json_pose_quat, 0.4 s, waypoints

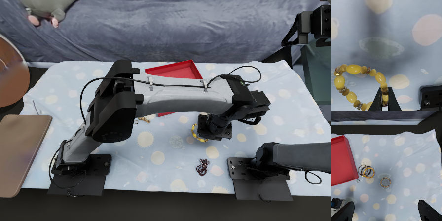R 272 -346 311, 48 2 -88, 2 -100 -1, 92. L 98 -138 59, -1 -2 -100, -16 -99 2, 9. Camera -80 9 548, 50 1 -87, 2 -100 0
{"right": {"position": [0.272, -0.346, 0.311], "rotation": [0.005, -0.969, -0.010, -0.248], "gripper": 0.092}, "left": {"position": [0.098, -0.138, 0.059], "rotation": [0.011, 0.997, -0.079, -0.006], "gripper": 0.009}}

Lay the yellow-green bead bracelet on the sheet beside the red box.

{"left": {"position": [0.096, -0.132, 0.021], "rotation": [-0.013, 0.997, -0.070, -0.012], "gripper": 0.000}}
